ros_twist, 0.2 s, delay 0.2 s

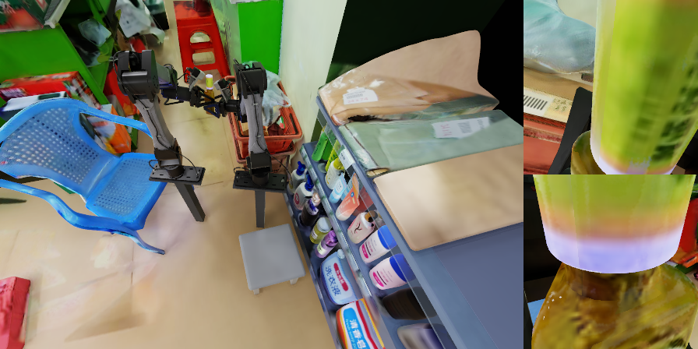R 326 96 95, 10 99 -6, 97 -11 -22, 71. L 331 86 122, 29 -89 -35, -87 -39 29, 47. Camera -498 -226 786, 56 6 -83, 10 -99 0

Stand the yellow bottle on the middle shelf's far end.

right_twist: {linear: {x: 0.000, y: 0.000, z: 0.000}, angular: {x: 0.00, y: 0.00, z: 0.00}}
right_gripper: {position: 0.070}
left_twist: {linear: {x: 0.010, y: 0.001, z: 0.005}, angular: {x: 0.00, y: 0.00, z: 0.00}}
left_gripper: {position: 0.040}
